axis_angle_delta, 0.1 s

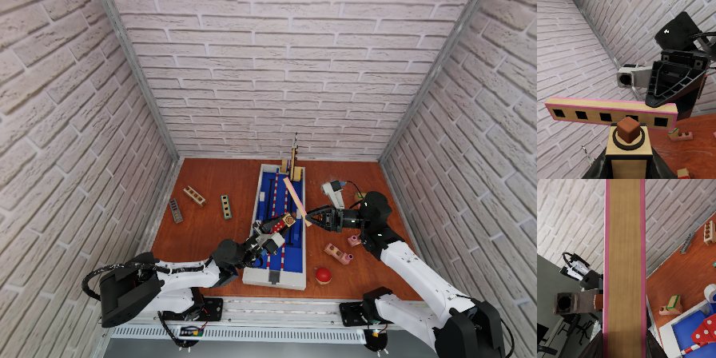R 209 -70 309, 5 100 -2, 65 -5 -76, 31. L 195 -2 303, 54 -78 33, -58 -62 -53, 31. Camera -118 50 890, 63 1 -78, 2 -100 1

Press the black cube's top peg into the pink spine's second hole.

right position: -0.4 0.0 0.5; rotation: 0.34 -0.94 -0.03 1.5; gripper: 0.0
left position: 0.4 -0.3 0.1; rotation: -0.38 0.69 -0.62 2.1; gripper: 0.0
